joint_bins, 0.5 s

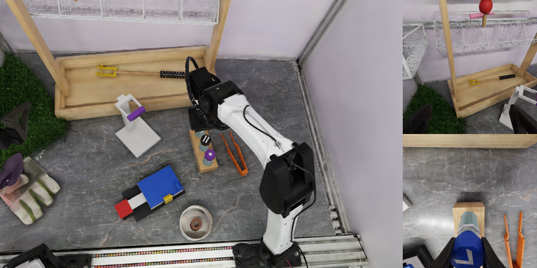R joints 27 116 100 -62 3 16, 394 -120 108, 21 3 -98, 16 -99 0, 30. L joints 25 53 53 -11 39 8, 326 333 346, 95 -25 -17, -25 -97 -1, 90. Camera 5 -6 865, 42 -13 -90, -6 -99 11

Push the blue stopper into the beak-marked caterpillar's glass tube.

128 128 123 132 128 126 66 128 128 128 128 128 128 255
